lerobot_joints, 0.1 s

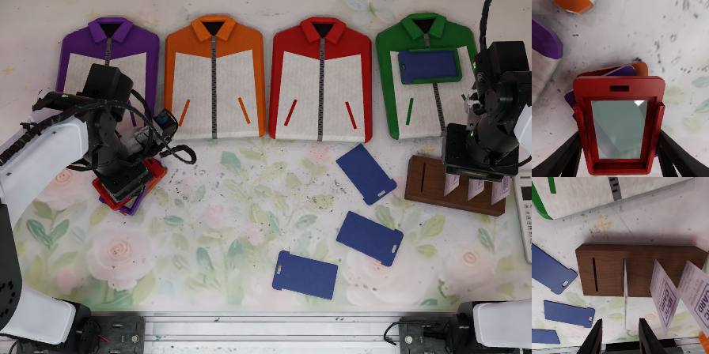R joints 1 89 65 -68 0 11, 257 -300 105, -3 0 -100, -19 -98 0, 33. L joints -12 96 57 -51 0 38, 268 249 42, 0 0 -100, -76 -65 0, 66. Camera 1 -2 872, 30 1 -95, 0 -100 -1
{"right_j1.pos": 0.7, "right_j2.pos": 89.3, "right_j3.pos": 65.1, "right_j4.pos": -67.7, "right_j5.pos": -0.4, "right_j6.pos": 11.5, "right_grip.pos": 36, "left_j1.pos": -11.6, "left_j2.pos": 95.7, "left_j3.pos": 56.6, "left_j4.pos": -51.0, "left_j5.pos": 0.3, "left_j6.pos": 37.9, "left_grip.pos": 72}

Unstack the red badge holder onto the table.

{"right_j1.pos": 0.6, "right_j2.pos": 89.9, "right_j3.pos": 63.1, "right_j4.pos": -64.0, "right_j5.pos": 0.1, "right_j6.pos": 11.9, "right_grip.pos": 35, "left_j1.pos": -11.6, "left_j2.pos": 94.5, "left_j3.pos": 58.4, "left_j4.pos": -53.9, "left_j5.pos": 0.3, "left_j6.pos": 37.9, "left_grip.pos": 61}
